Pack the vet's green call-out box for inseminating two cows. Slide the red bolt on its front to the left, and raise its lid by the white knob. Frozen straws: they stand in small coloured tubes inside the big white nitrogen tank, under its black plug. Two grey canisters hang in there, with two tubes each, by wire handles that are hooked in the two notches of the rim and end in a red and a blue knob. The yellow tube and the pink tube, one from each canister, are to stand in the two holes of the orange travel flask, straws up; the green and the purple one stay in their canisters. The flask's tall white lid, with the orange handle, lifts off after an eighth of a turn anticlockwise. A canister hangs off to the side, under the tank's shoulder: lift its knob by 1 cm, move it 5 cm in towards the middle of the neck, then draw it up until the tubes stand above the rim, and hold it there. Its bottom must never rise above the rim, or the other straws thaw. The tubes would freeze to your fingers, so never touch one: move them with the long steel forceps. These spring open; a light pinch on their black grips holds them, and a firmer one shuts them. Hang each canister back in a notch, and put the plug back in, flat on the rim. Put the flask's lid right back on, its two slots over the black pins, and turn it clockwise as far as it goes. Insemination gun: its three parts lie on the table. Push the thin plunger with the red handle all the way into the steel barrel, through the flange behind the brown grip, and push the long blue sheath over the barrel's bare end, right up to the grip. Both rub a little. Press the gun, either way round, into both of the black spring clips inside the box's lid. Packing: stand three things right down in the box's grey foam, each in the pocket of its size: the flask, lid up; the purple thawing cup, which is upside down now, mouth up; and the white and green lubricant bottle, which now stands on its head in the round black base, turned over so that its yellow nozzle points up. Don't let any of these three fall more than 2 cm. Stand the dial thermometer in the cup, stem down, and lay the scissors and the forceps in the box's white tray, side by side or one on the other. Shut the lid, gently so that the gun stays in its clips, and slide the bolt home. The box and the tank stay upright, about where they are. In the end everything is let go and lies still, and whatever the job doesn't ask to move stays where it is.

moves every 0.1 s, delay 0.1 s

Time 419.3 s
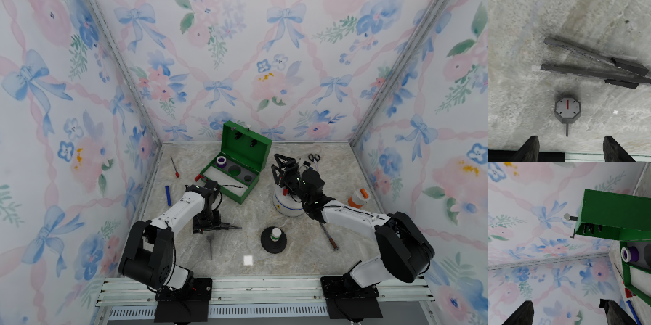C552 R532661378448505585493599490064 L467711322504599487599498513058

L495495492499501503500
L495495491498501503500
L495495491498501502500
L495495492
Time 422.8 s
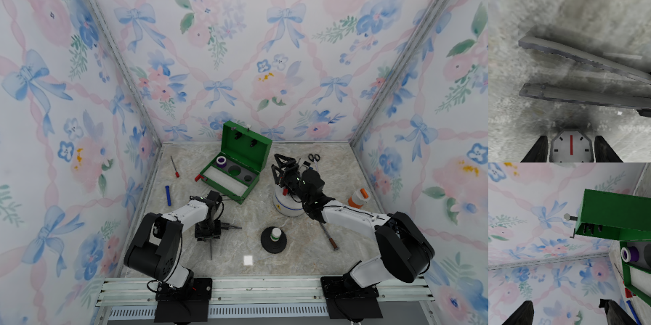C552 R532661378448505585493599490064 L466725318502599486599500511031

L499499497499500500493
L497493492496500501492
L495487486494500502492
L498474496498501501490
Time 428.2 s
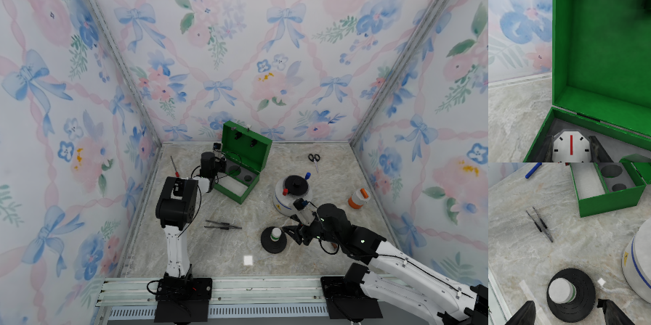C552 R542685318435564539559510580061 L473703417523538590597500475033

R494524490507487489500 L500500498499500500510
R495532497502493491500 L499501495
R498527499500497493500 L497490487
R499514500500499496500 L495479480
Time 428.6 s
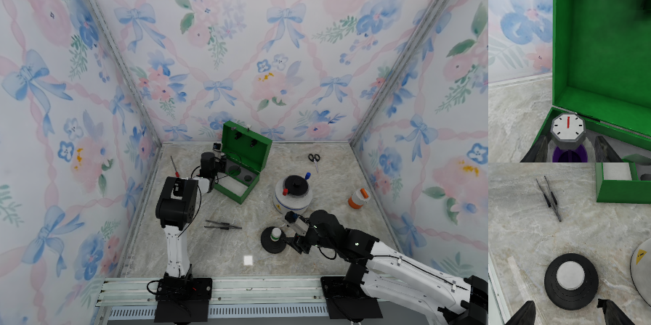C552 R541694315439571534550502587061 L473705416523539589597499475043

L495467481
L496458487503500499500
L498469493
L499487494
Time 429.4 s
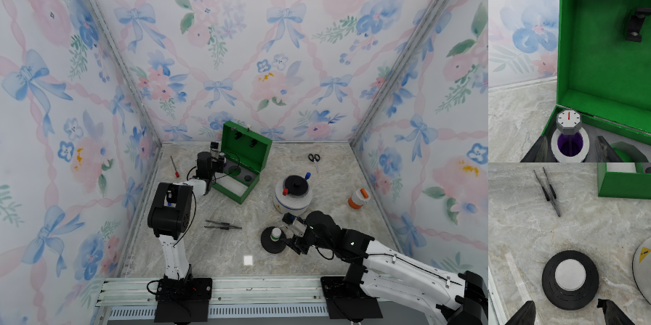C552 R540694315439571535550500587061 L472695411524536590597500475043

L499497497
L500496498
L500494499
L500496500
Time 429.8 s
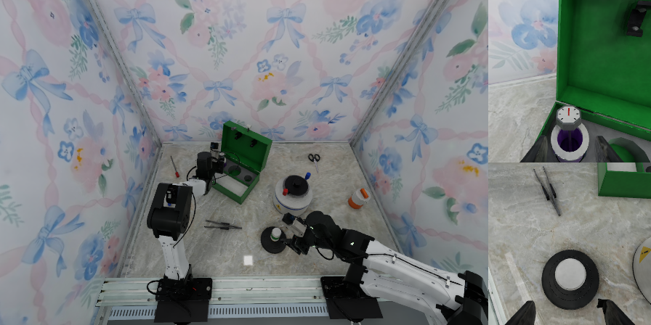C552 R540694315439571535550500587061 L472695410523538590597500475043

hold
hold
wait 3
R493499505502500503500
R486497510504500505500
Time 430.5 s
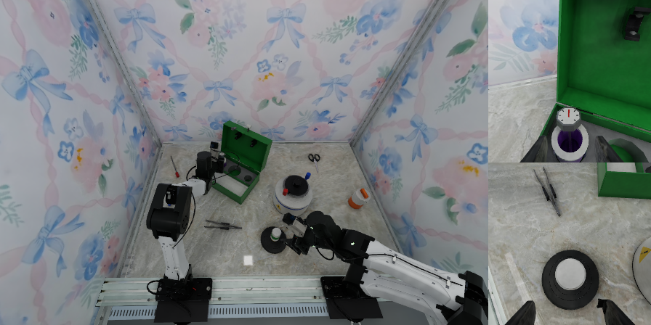C552 R540694315439571535550500587061 L472695410523538590597500475043

R481507513504500505500
R478517515503500503500
R482525512500500501500
R485526510499500499500
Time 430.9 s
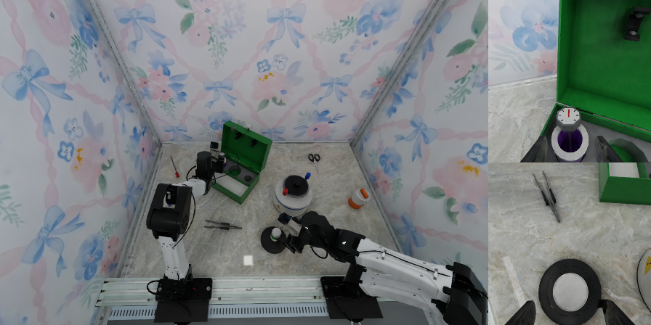C552 R535700318438570535549500587061 L472695410523538590597500475043

R489516507
R492509505500501500500
R495503504
R497501503
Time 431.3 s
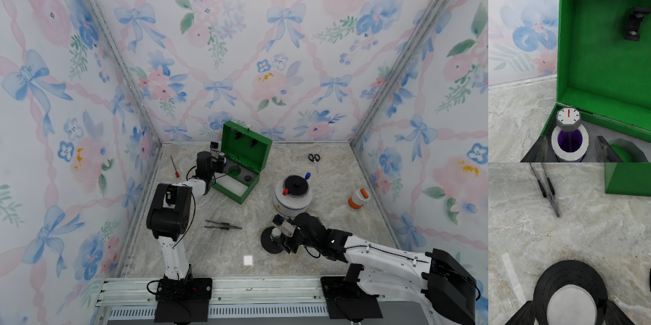C552 R533705319438571535548499587061 L472695410523538590597500475043

R498501503
R499501502
R499502502
R499502501
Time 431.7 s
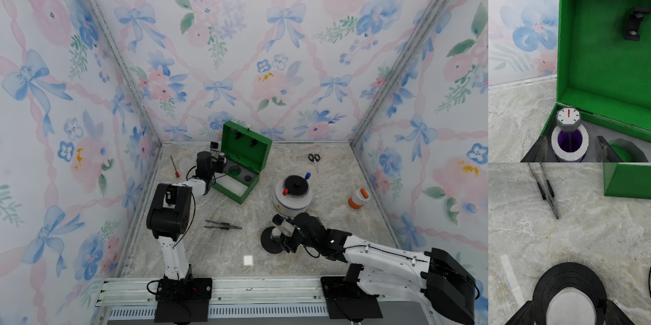C552 R533705319438570535549499587061 L472695410523538590597500475043

R499501501
hold
hold
hold
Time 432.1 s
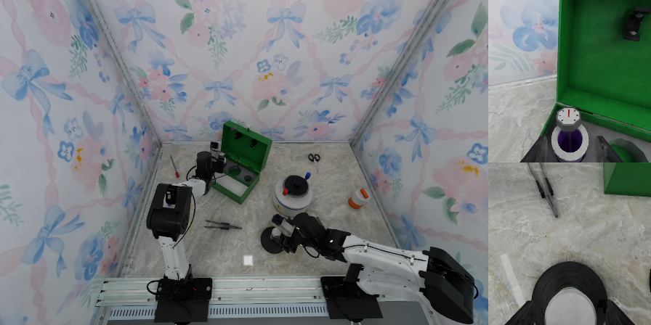C552 R533705319439571535549499587061 L472695410523538590597500475043

R499498501
R499498501
R499498501
R499499501500500500466 L511506484486503487517
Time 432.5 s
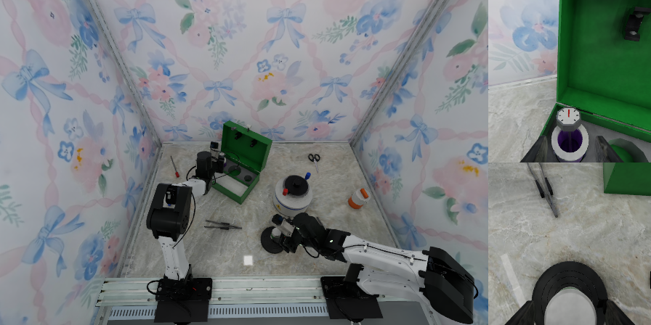C552 R533706319439571535550500587053 L472695410524538589597499475047

R500500500500500500466 L522512468473507473517
R501501499500500500482 L532494450461509459509
R502501499499500499492 L538471440455509449500
R505500496498500497492 L539451436451507445500
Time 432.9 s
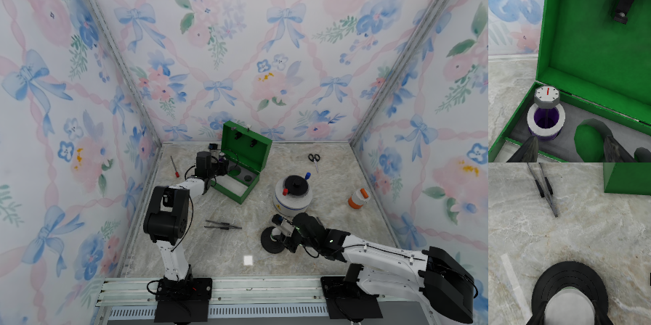C552 R533706319439571535550500587036 L478695400541551576590466474060

R509499493496500495492 L539441436447506444500
R507481497496502497490 L539445435441506446500
R504464501498505501490 L537451433436506448500
R497443519500519514490 L535455436436507454500
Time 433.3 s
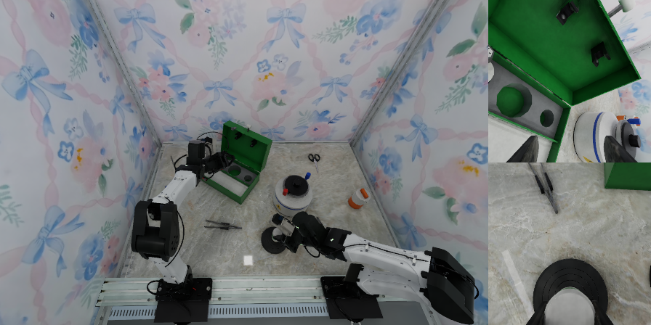C552 R533699320440572535552502585036 L490673385574548547554416501060

R492431536500531525490 L532453439438507458500
R493437549497544536490 L528455455451506467500
R493441558495551545490 L526459468463504474500
R494450560493551549490 L528475480475503483500
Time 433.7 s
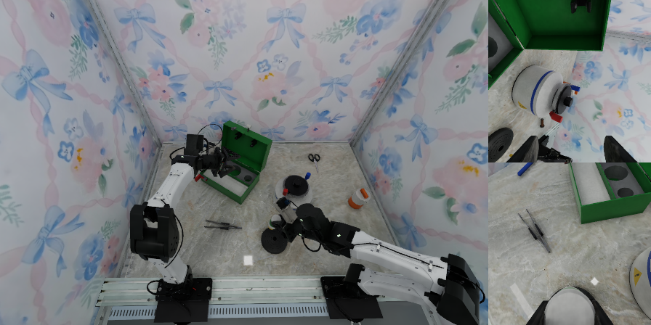C552 R530685330439558553574519565036 L496662376588539529529411534060

R494455560493549551490 L532488486483503489500
R494456559494546554490 L529494489490504493500
R494453560497544557490 L522499492493504496500
R495447562499543564490 L512503495494503497500
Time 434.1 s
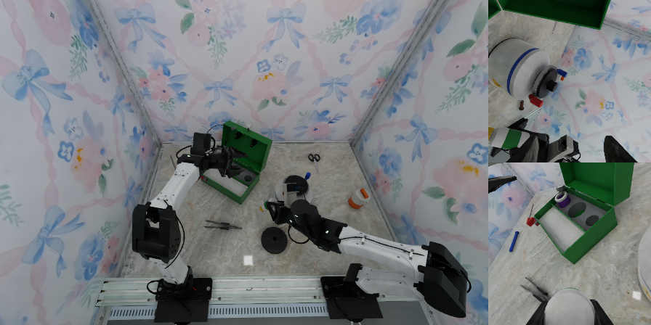C552 R527681345448542574579556524036 L505659373591535522523413543060

R497443563500543569490 L506504496494502498500
R501441560502539571490 L504504497495501498500
R504441555504536571490 L504505497495502499500
R506452542505527556490 L503505497495502499500
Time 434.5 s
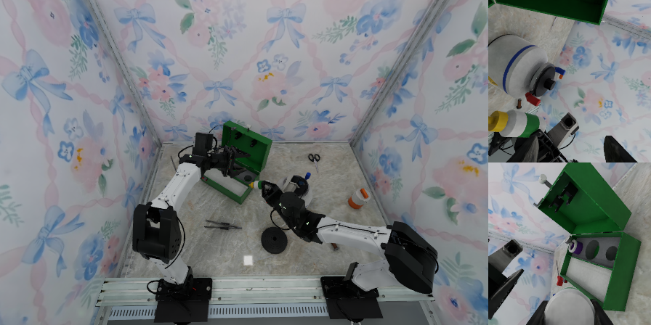C552 R522670364465517592532595495036 L506659373591535522522413543060

R506465531505519540490 L503506496495502499500
R508475518504511524490 L503505496495502499500
R509482511503507514490 L503504496496501499500
R508487507503505508490 L502503497497501499500
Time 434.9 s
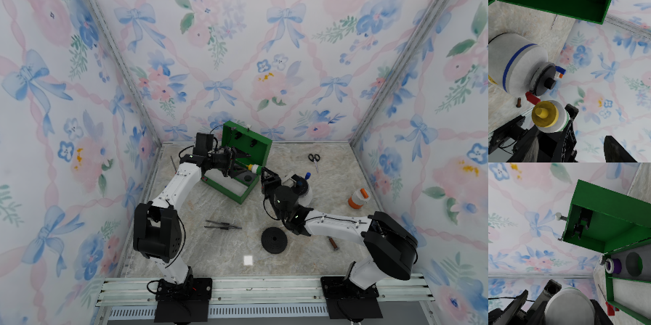C552 R521665369472508596509599494035 L506660372592534520522414545060

R507489506503504505490 L501502498
R506490506503503504490 L499502499
R505491505502503503490 L499502499
R505493505502502502490 L499502500
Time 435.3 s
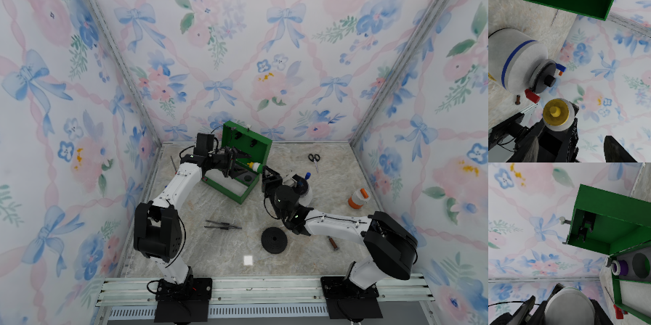C552 R522664370473506596505600495035 L507660372592534519522414546060

R503496503 L499502500
R501499501
hold
hold
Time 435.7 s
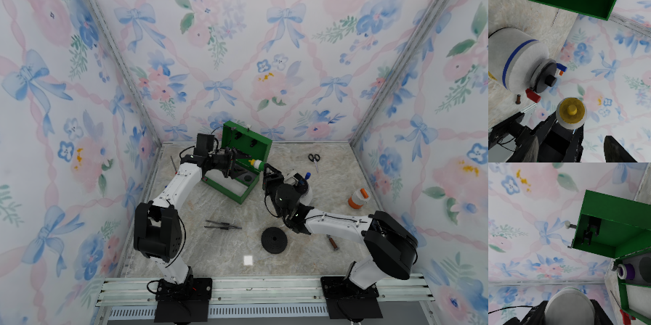C552 R523662370475504597503600497035 L507660371592534519522414547060

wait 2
L505501504501499500500
L509501508501497500500
L519505510501498501500
L527507510
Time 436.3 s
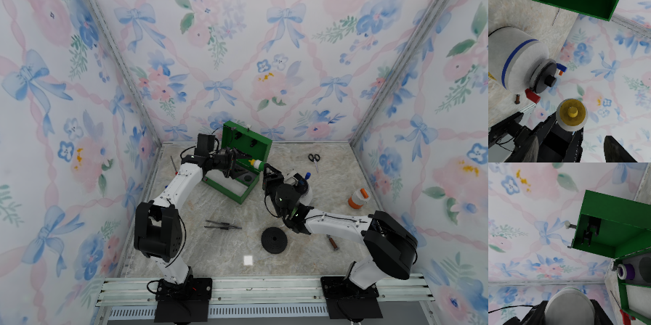C552 R523662370475504597503600496035 L510662372592534518522415549060

L527508508502499501500
L522504508503499501500
L512499508504498500500
L505497509504498500500
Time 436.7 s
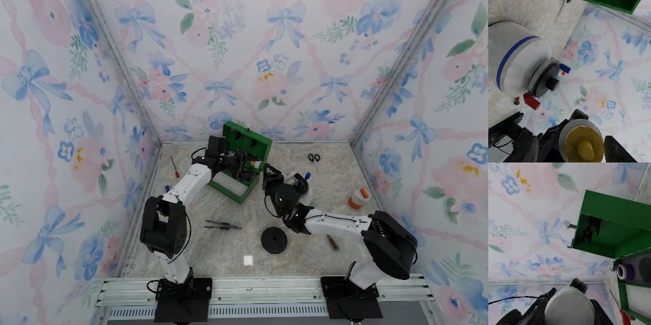C552 R523662370475504597503600497035 L517665372592535516523416549060

L502495508504498500500
L501495507504498500500
L501495507504498500500
L501495507504498500500
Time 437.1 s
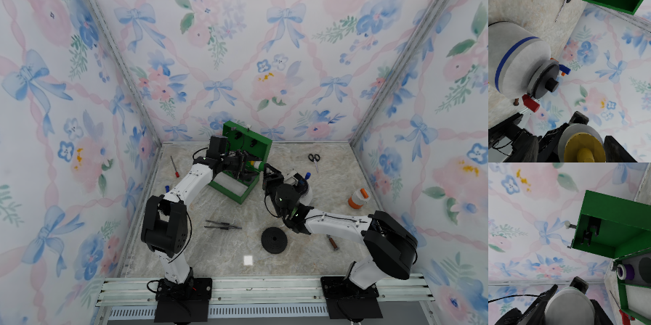C552 R523662370475504597503600497035 L517665372592535517523416549060

L501495506503498501500
L501496504
L501496503
L501496501
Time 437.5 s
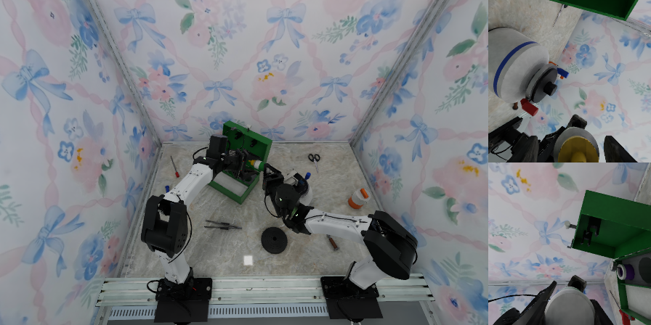C552 R523662370475504597503600497035 L517665374592535519523415548060

L500497500
hold
hold
hold
L500500500500500500467
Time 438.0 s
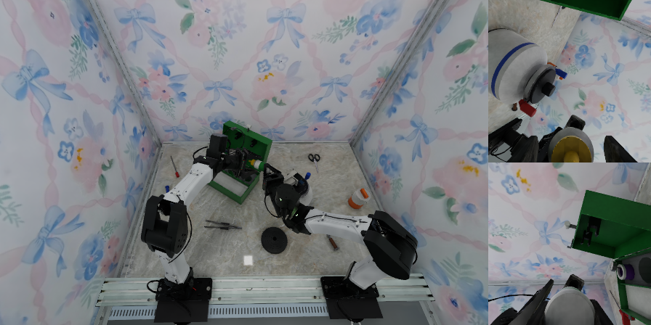C552 R523662370475504597503600497035 L517664374592535519523415547060

R499500500 L500501500500500500467
L500501500500500500482
L500501500500500500493
R500500500500500500517 L500501500500500500493
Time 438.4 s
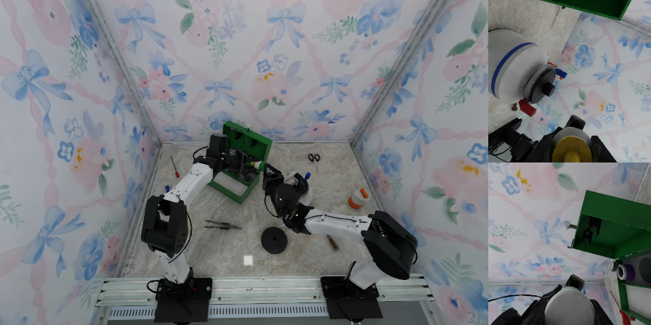C552 R523662370475504597503600497035 L517664374592535519523415547035

R500500500500500500517 L500501500500500500492
R500500500500500500513
hold
hold
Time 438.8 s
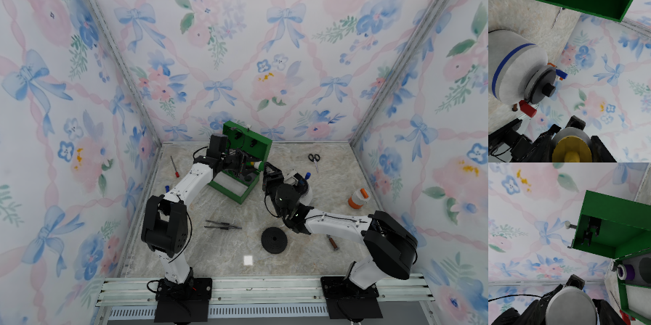C552 R523662370475504597503600497051 L517664374591536520523415547035

hold
R501500499
R503500497500502500500
R506504485498501497500 L500500500501501500490
R508507473497500495500 L499501501503501501490
R521503460496496489500 L497508506516502508490
R534495456496494484500 L494514512528504514490
R549494462492491474500 L491525520543507525490
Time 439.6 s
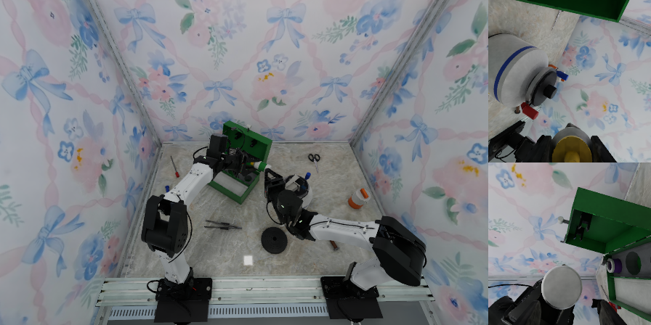C552 R529661359472509595513599494051 L516666376589539523530411533035

R553502467488487465500 L488533525553509532490
R547506479488490469500 L487537528558513540490
R538509486490494476500 L485536530561516544490
R519512491492495485500 L484537531559520548490
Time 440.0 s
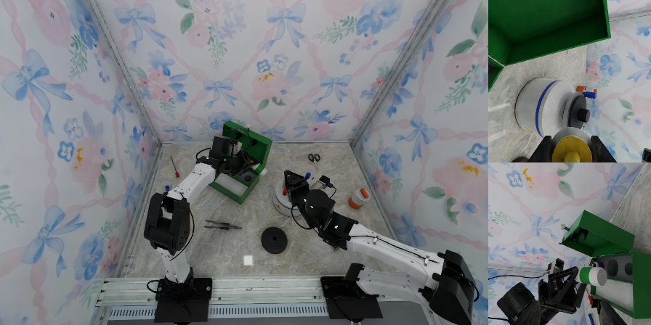C552 R544656354470521593535593490051 L513677383577553536561423483035

R508507495495496491500 L483537531558523551490
R504501496498498496500 L484535531553524551490
R503496497 L485530531549523549490
R503493498 L490528527537518537490
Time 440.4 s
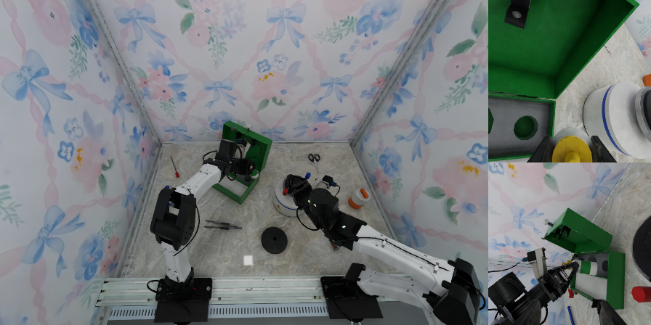C552 R545660353469527591541590487051 L510690389559566547576474441035

R503492499 L493527522528513526490
R503491499 L494526515517508516490
R502491499 L494527508509504510490
R502493499 L496517505506502505490
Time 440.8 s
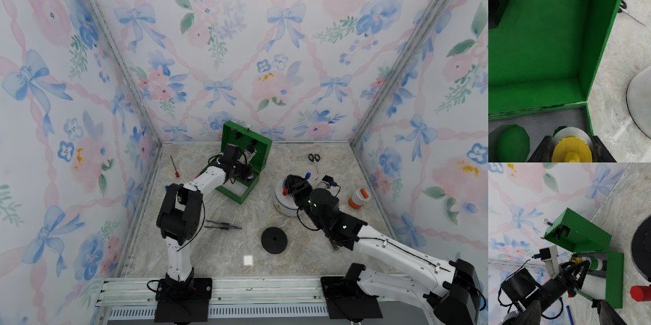C552 R545658353468527591541591488051 L509698392552569551573495432035

R501497500 L498507505505500503490
L499500505505500501490
L499497505504500501490
L499498504503500501490
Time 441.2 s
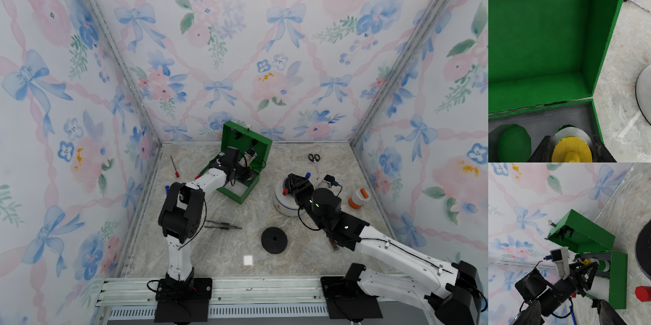C552 R545657353468526591540591488051 L508700392552568551572497431035

L499499503
L499499503
L499500502
hold
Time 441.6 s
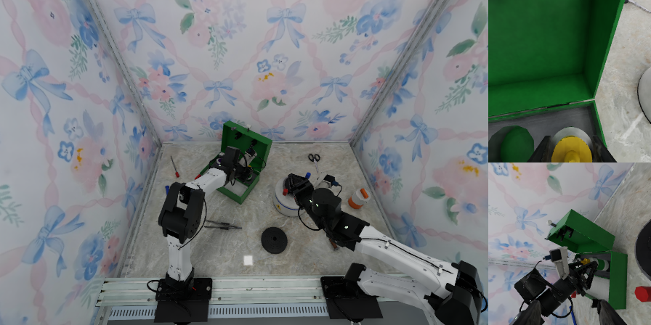C552 R545657353468526591540591488051 L508700393551568553572499431035

hold
hold
L500502499
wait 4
L500501500501500500490
L500503499
L500505499
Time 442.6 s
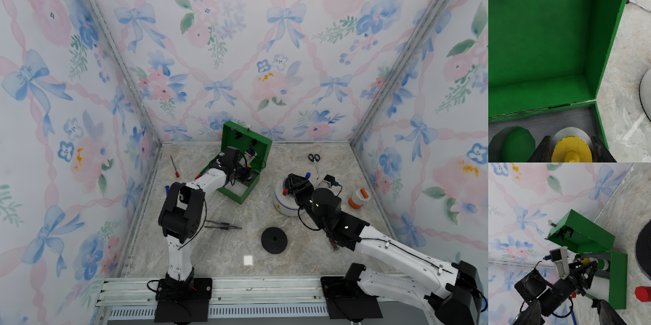C552 R545657353468526591540591488051 L508701393551568553572500431035

L500505499
L500504500
L500505500
L501506501
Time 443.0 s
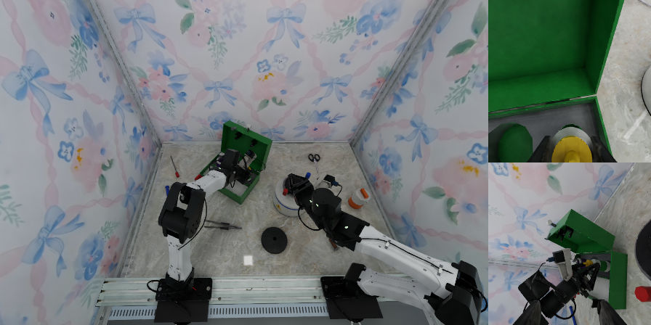C552 R545657353468526591540591488051 L508703392551568553572500431035

L501507501501500499490
L501509501
L500508500499500500490
L500506501
